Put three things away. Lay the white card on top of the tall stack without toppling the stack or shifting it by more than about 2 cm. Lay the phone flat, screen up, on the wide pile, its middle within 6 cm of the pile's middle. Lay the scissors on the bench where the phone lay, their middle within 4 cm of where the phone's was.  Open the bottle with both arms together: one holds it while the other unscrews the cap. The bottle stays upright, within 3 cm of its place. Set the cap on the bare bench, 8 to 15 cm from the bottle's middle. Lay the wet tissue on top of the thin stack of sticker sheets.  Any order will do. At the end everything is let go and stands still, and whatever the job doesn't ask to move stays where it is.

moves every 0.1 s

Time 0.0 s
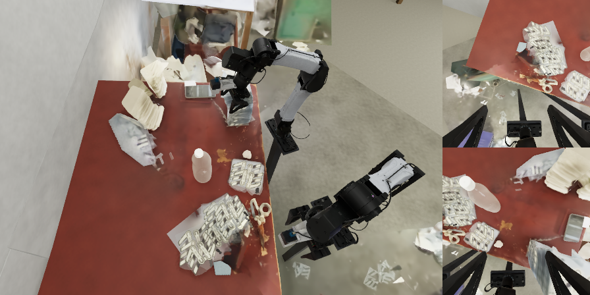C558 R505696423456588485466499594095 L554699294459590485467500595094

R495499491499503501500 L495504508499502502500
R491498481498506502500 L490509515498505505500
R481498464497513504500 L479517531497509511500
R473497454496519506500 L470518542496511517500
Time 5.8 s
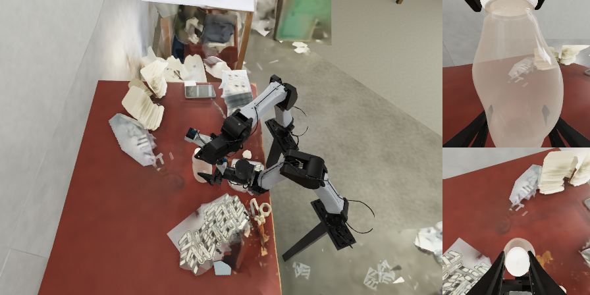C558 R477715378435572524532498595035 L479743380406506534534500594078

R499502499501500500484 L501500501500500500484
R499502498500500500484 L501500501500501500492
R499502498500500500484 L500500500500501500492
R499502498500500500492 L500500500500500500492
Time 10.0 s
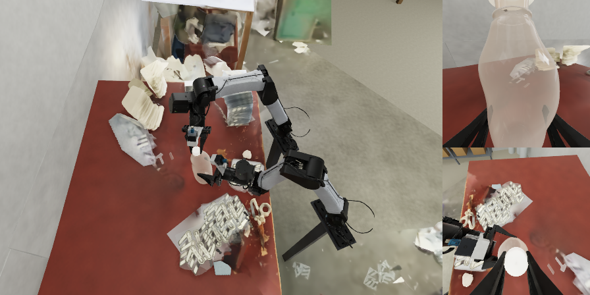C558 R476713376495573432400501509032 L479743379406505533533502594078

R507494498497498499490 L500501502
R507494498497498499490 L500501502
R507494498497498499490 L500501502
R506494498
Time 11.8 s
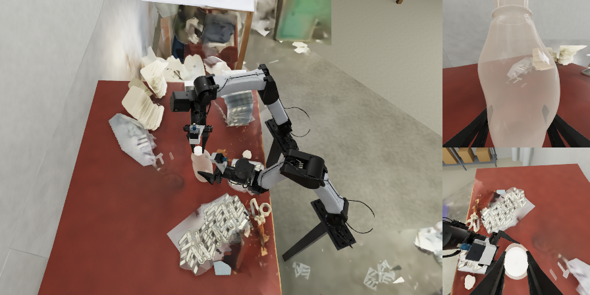C558 R479710375498569428400503506032 L479743381407506536536501593078

R496506505503502501490 L498501493
R496496505503502501490 L499501494500498500517
R496487506503502500490 L499501495500498500517
R494488517503502500490 L510500492500498500513
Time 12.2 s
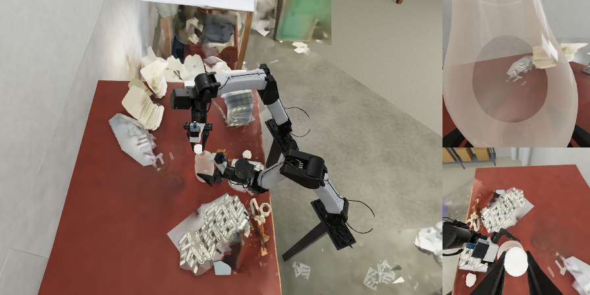C558 R479705376495570429400500506032 L480745381407508536536501593094

R492497527502502499490 L521494488
R489522542503503495490 L539488482502498503500
R486535553502504494490 L550468478504498508500
R483552550501504495490 L555447473505497512500
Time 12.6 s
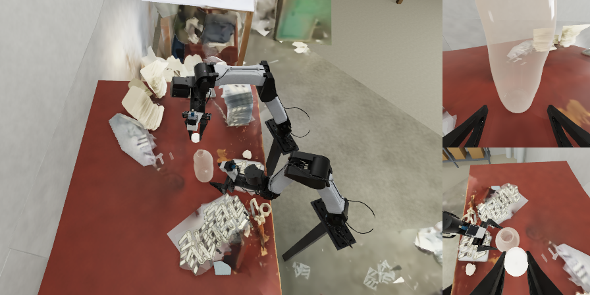C558 R475708389492572431401501512032 L495755375409521535536501593094

R482563544500503497490 L555439470505496514500
R479571530499502500490 L549436457504490509500
R475572520498503505490 L544439445502485504500
R473577510498503507490 L537443436500480498500
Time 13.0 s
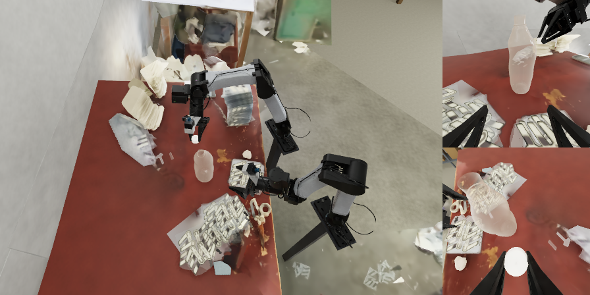C558 R473731400494573432402508518032 L513739363406517529530501595094

R472581505498504507490 L533455428499477492500
R471578502498504508490 L532472427498475484500
R471578501498505507490 L535488426498475478500
R477563501498504505490 L538495425499474475500
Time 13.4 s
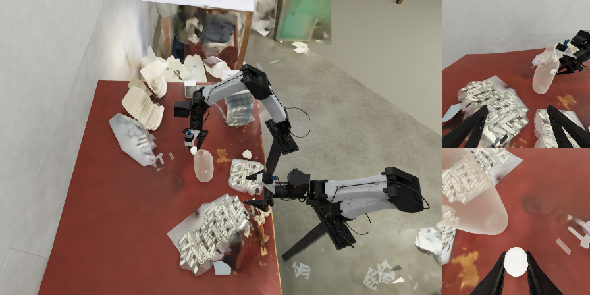C558 R469755400490573432402505520032 L523724342403525507507500600094

R481549501498503504490 L539489423500473475500
R486531501498502504490 L541483423501473476500
R490523501499502503490 L544480423503473477500
R495519502 L547481425505473478500
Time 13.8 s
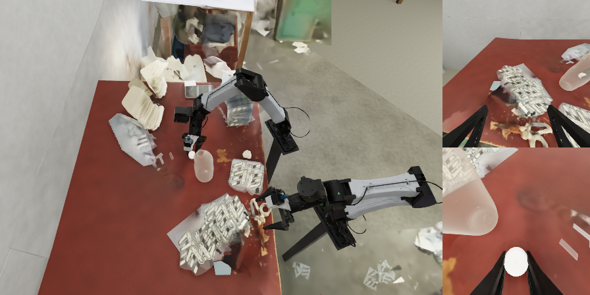C558 R466762400485572432402500521032 L534716316413544479477501597094

R497519502 L548480429506474479500
R500518502499501497490 L548477433508475481500
R501518502499501496490 L546474436509476482500
R502517502499501496490 L542476444509479485500
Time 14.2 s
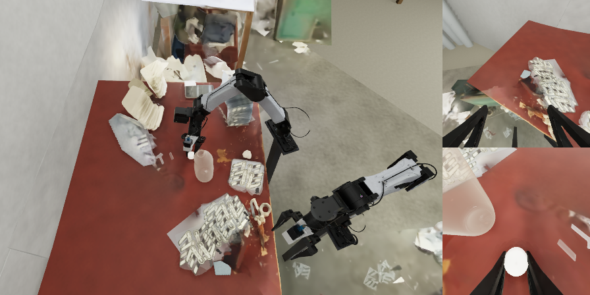C558 R465763400484572432402499521032 L548708290434562459447500585094

R502516502499501496490 L538478452508483487500
R502515502499501496490 L529485469506489491500
R502515502499501496490 L521484481503493495500
R502513502499501497527 L512487494
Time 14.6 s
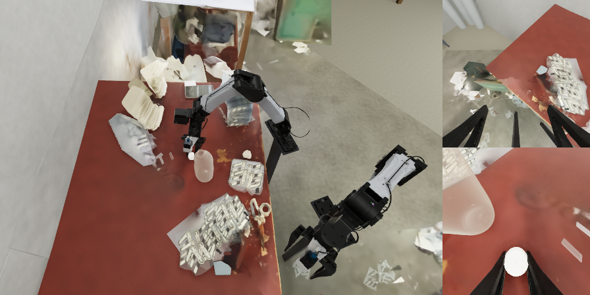C558 R465766401485572432402501522036 L556706279448573456435500576094

R501507501499501498527 L506487498
R501502500499501499518 L503487499498500502500
L501485497497500503500
L501484496496500504500
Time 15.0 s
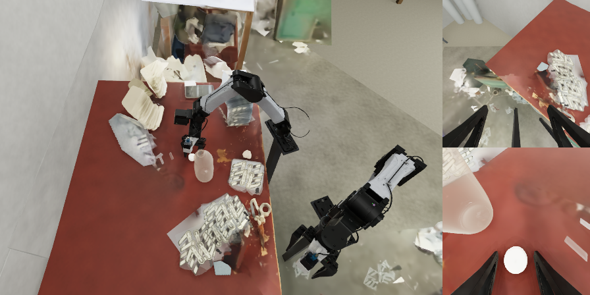C558 R465767401485572432403502523058 L557706279450576458436500576094

L501484496495499504500
L500485497496500504500
L500487498496500504500
L499490498497500503500
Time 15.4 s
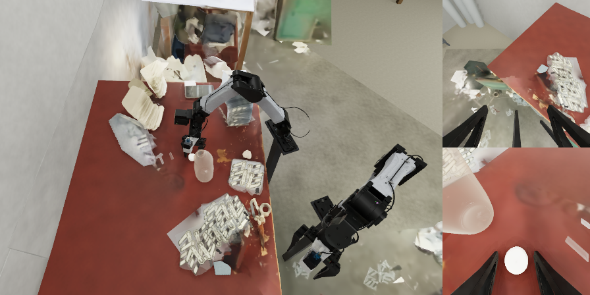C558 R466767401486572432403502523058 L558703279448574456435501576094

L499495499
L498498498
L499499498
hold
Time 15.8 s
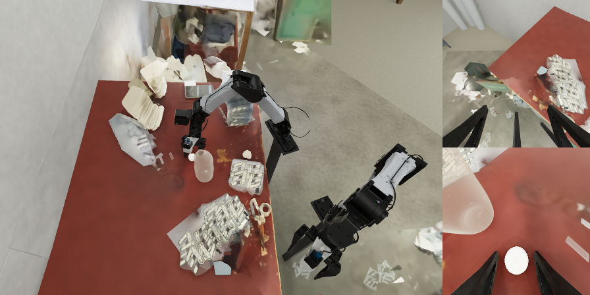C558 R466767401486572432403502523058 L557702278448572455435501576094

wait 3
R500487501
R500475503
R504461507501501499500
R506446510503502499500
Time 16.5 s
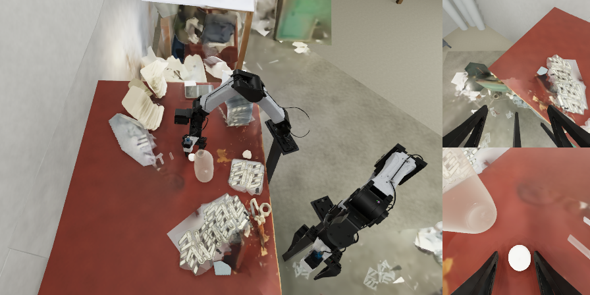C558 R467765401488572432403506523058 L557702278447572455435501576094

R522435516508506494500
R538431521514509488500
R560443521519510486500
R574457520522510486500
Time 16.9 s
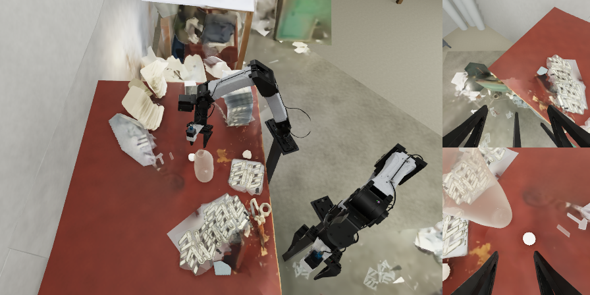C558 R477745406489579440406510531058 L557702278447572455435501576094

R587478515521509490507
R592491510520508494507
R589502508516507499510
R582505509512507505506
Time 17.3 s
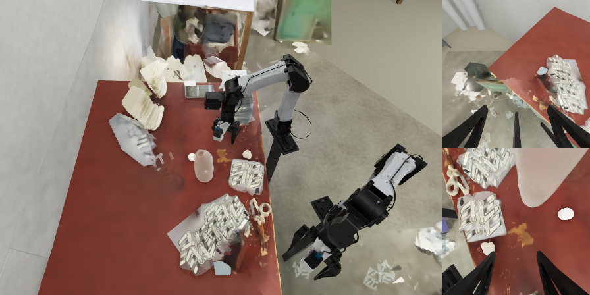C558 R508742408492588453408512538069 L557702278447572455435501576094

R571510510507507509505
R563512508503506511500
R543513506501505510500
R527513503500504508500
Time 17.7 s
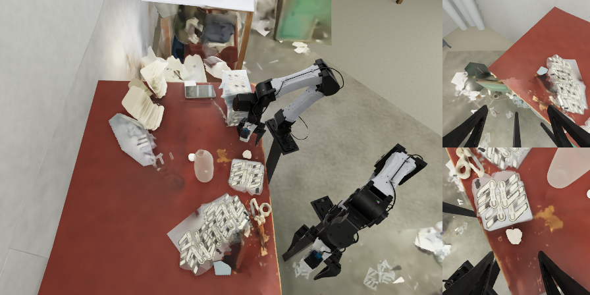C558 R531747409484587454410506543072 L557702278447572455435501576094

R507516499501503506500
R497520496502502504500
R491513497502501504500
R489504500503501505500
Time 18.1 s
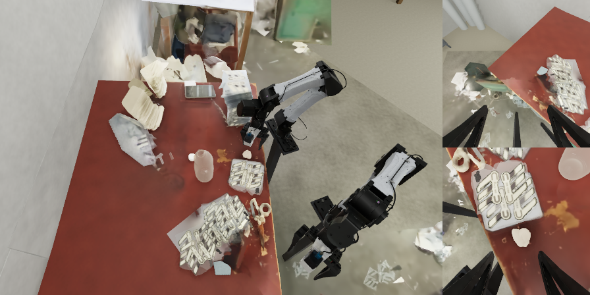C558 R534753408484587454410507544072 L557702278447572455435501576094

R488497502503501506500
R491497503503501506500
R493497503503501505500
R494497503503501505500
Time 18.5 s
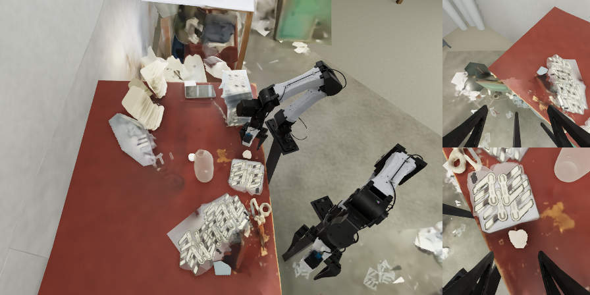C558 R533753408482587454411505544072 L557702278447572455435501576094

R495498503502500504500
R496498502501500503500
R498499501
hold
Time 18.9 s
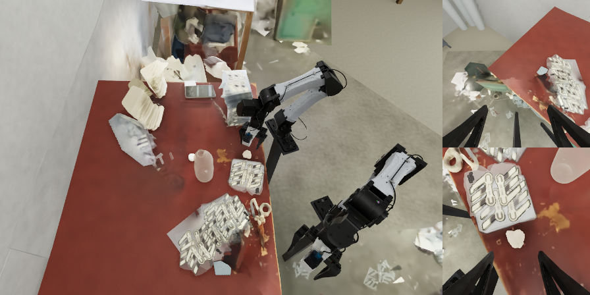C558 R532753408479587456411502545072 L557702278447572455435501576094

hold
hold
hold
R499508496
R497516492
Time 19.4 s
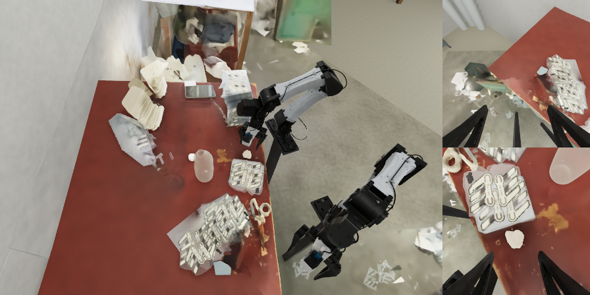C558 R532753408479587456410501544072 L557702278447572455435501576094

R496525490
R495529490
R492525491
R490519492
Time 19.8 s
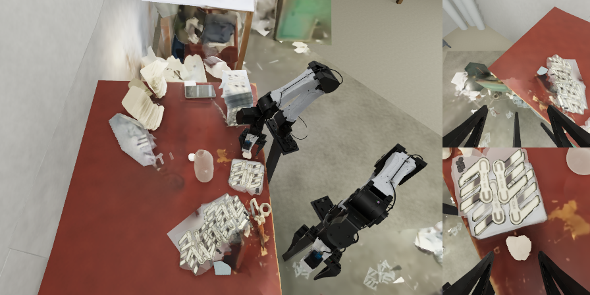C558 R532763406482588456410503543072 L557702278447572455435501576094

R490511493499502502500
R492508495
R495506496
R497506497
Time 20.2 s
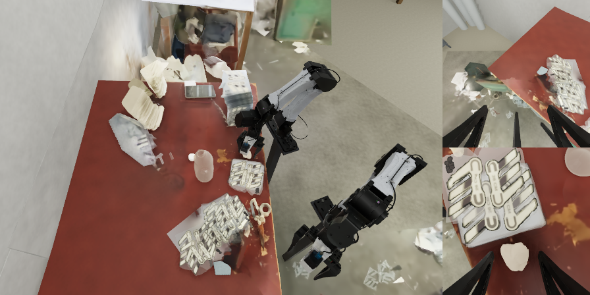C558 R530765404479587456410501544072 L557702278447572455435501576094

R499505498
R500503499
R501503499
R502503499
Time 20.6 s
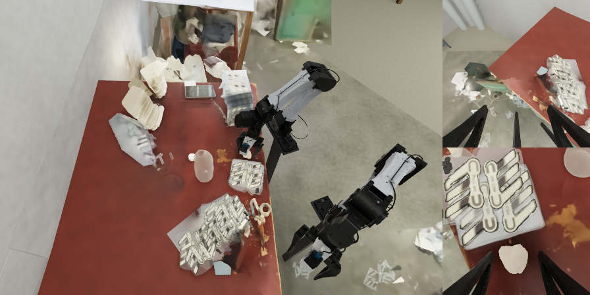C558 R529765404479587456410501544072 L557702278447572455435501576094

R502503500
R502503500
R502502500501500499495
R501501500500500500495
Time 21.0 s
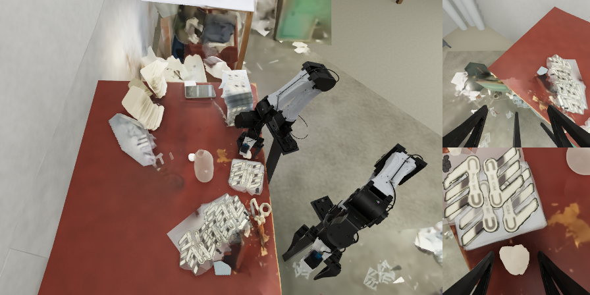C558 R530766404480587456410501544069 L557702278447572455435501576094

R501500500500500500492
R500500500500500500492
R499499500500500500492
R499499500500500501492
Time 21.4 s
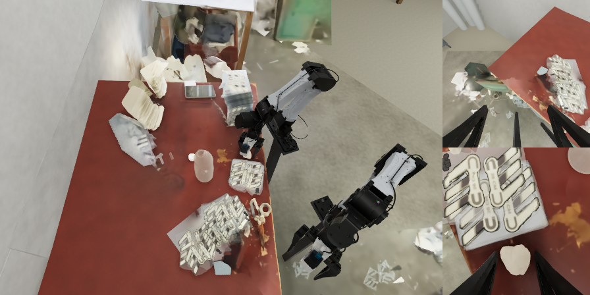C558 R530766404480587456410502544058 L557702278447572455435501576094

R499499500500500501492
R499499500500500500492
R499499500500500500492
R499499500500500500492
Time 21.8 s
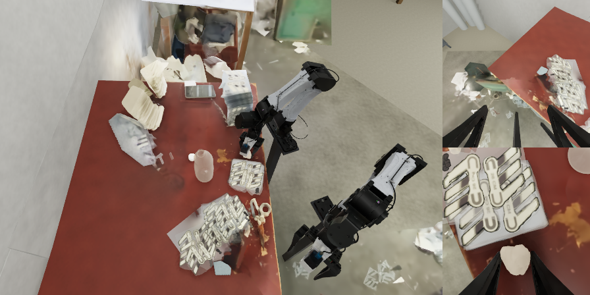C558 R530766404480588456410502544045 L557702278447572455435501576094

R500499500500500500492
R499499500500500500492
R499499500500500500492
R500499500500500500492
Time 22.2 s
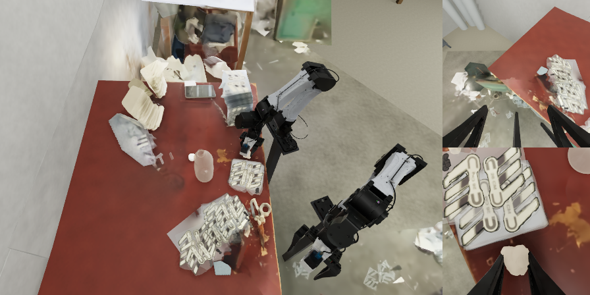C558 R530766404480588456410502544035 L557702278447572455435501576094

R499499500500500500492
R500499500500500500492
R499499500500500500495
R500499500500500500495
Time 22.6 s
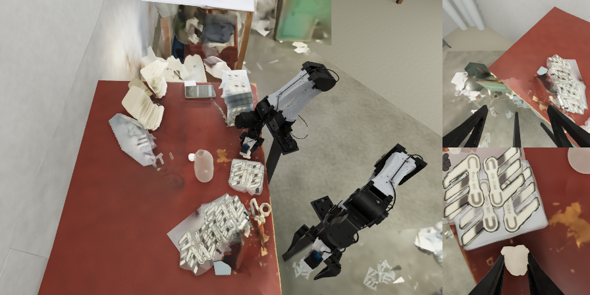C558 R530766404480588456410502544034 L557702278447572455435501576094

R500499500500500500506
hold
hold
hold
R501488503
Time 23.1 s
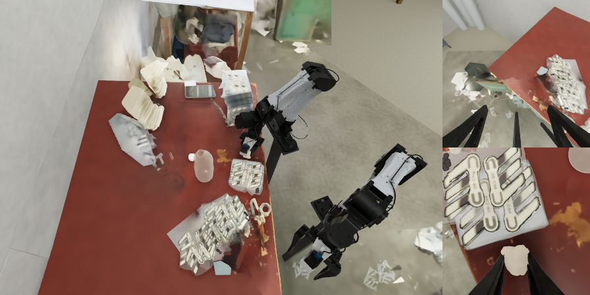C558 R530766404480588456410502544034 L557702278447572455435501576094

R502477506
R503469506
R507469505
R509476490500498497500
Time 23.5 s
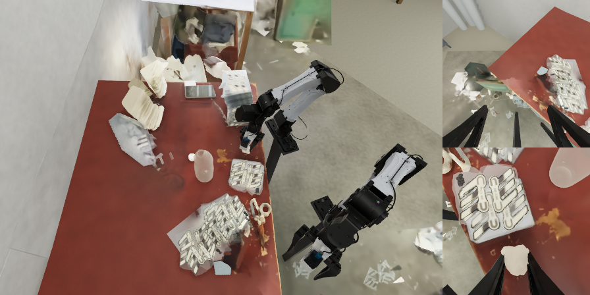C558 R529757405476587456411498546034 L557702278447572455435501576094

R509482476500499496500
R504488452500500496500
R497493438501503497500
R489499435500507499500
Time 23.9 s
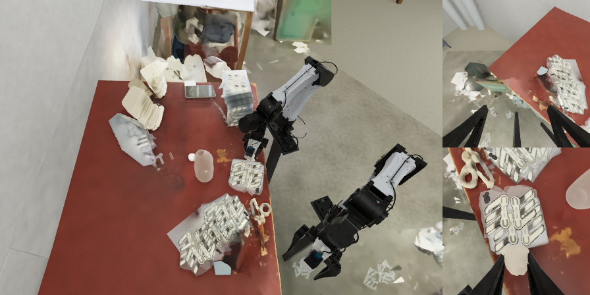C558 R533752389484589456407502537034 L557702278447572455435501576094

R482501437499511502500
R481505453497512504500
R481507465496510504500
R484510481496508504500
